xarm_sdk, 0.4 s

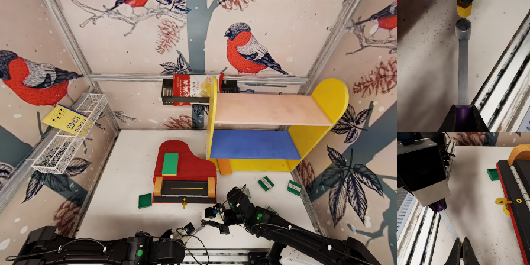R 121 -17 135, -6 86 -51, 100 6 -1, 6. L 64 69 83, 33 -48 -81, -82 -57 0, 18. Camera -50 21 875, 67 -1 -75, 0 -100 2
right.set_servo_cartesian([120.8, -17.3, 135.1, -179.2, -59.3, 92.8])
right.set_gripper_position(54)
left.set_servo_cartesian([63.8, 69.1, 83.2, -179.8, -35.5, -55.5])
left.set_gripper_position(160)

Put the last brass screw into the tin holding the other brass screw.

right.set_servo_cartesian([121.0, -16.0, 141.4, -179.1, -59.9, 93.2])
right.set_gripper_position(0)
left.set_servo_cartesian([64.1, 70.0, 82.9, -179.7, -35.2, -55.4])
left.set_gripper_position(0)
